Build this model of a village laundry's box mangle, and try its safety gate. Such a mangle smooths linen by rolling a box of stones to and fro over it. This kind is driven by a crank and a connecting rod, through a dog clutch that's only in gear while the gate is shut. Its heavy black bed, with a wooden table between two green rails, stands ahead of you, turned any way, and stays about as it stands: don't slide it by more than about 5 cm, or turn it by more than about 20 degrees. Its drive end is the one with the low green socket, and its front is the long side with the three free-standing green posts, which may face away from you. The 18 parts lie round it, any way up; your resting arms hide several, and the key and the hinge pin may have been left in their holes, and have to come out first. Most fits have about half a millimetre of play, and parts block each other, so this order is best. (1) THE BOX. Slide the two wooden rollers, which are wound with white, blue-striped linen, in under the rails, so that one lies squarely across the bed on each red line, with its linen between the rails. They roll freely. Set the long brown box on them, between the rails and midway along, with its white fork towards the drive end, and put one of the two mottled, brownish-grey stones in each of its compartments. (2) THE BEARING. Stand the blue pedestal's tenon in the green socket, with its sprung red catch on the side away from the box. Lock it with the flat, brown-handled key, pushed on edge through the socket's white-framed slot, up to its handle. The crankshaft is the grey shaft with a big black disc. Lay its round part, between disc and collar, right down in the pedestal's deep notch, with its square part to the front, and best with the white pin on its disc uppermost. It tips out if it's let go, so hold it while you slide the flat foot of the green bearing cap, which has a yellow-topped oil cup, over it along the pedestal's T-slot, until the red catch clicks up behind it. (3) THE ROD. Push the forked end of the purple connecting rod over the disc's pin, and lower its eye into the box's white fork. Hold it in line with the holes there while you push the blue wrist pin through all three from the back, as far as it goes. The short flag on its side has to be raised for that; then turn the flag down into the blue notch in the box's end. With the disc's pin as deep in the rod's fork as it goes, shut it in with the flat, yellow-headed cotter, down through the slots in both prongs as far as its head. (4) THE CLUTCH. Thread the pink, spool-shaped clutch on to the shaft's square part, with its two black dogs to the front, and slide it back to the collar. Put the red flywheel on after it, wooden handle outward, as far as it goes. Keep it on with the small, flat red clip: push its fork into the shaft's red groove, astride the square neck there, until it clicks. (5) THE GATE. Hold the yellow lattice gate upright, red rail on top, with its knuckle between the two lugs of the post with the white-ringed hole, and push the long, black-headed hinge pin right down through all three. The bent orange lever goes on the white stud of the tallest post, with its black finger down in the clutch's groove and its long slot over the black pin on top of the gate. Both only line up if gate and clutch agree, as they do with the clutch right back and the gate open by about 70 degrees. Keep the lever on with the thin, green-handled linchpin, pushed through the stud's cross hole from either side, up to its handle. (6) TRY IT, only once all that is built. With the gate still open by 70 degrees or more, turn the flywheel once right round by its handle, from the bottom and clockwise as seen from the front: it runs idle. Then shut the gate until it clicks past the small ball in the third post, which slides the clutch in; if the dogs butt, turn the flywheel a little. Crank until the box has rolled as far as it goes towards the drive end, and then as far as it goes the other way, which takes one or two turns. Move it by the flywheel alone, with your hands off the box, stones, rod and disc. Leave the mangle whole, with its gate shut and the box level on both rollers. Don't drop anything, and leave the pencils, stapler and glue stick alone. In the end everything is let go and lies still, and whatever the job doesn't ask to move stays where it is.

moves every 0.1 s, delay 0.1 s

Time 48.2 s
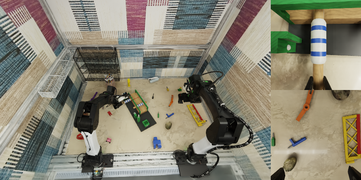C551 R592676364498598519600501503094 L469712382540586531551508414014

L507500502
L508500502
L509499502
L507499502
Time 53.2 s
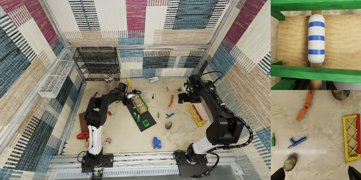C551 R592676364498598519600501503094 L486714390539587530551507414026

L501497502
L497491499501500500500
L493485495
L490478495
L489471494502500499500
L491473496503500499500
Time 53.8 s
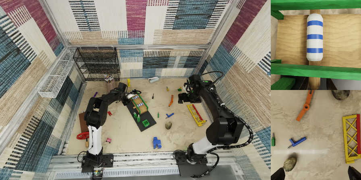C551 R592676364498598519600501503094 L486712389539587530551507414026

L492479498
L493487498
L494492497
L494493497
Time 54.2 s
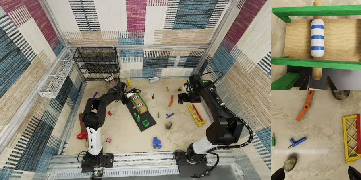C551 R592676364498598519600501503094 L485708389540586531551508414026

L495493498
L497494498
L499496499
hold
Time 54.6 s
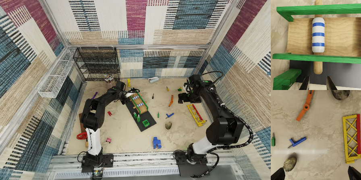C551 R592676364498598519600501503094 L484706389540586532551509414026

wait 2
L498500499
L496498497
L493497496499499500500
L493494496
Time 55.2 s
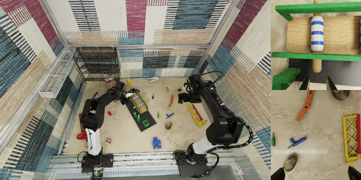C551 R592676364498598519600501503094 L483706388539586531551508414026

L494494497
L497496498
L499498499
hold
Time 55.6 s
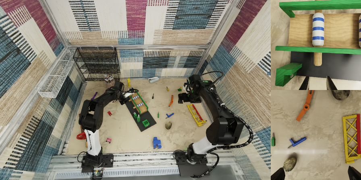C551 R592676364498598519600501503094 L481705387539586532551508415026

hold
hold
hold
L490494491499499499540
L480489481497498499540
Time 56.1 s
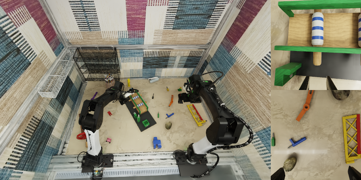C551 R592676364498598519600501503094 L481705387539586531551508415035

L475486474496497499538
L473483472497497499518
L475485469497497499509
L475488467496497499500
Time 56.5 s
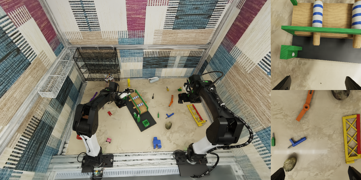C551 R592676364498598519600501503094 L472699379539587531555505417082

L475490465495497498500
L476491464495497498500
L477492463495497498500
L480494461495497498500
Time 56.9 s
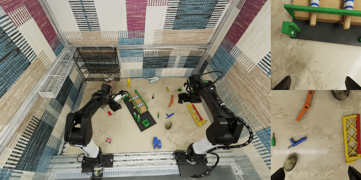C551 R592676364498598519600501503094 L463694368539587531560502420082

L481495460495497498500
L482497459495497498500
L483499457495497497500
L485500456495497497500
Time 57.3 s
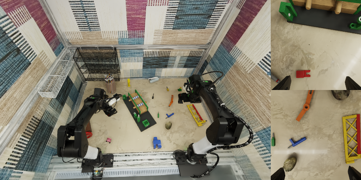C551 R592676364498598519600501503094 L456691356539586532564500423082

L486501454495497497500
L493502468496499498500
L492501469496498498500
L490500466496497498500
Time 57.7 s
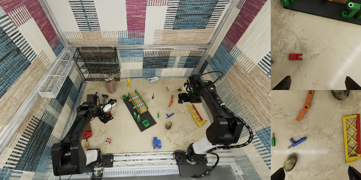C551 R592676364498598519600501503094 L452689345539586533567498426082

L485499459496495498500
L479486459499493501500
L474476462501491503500
L471473469501487505500
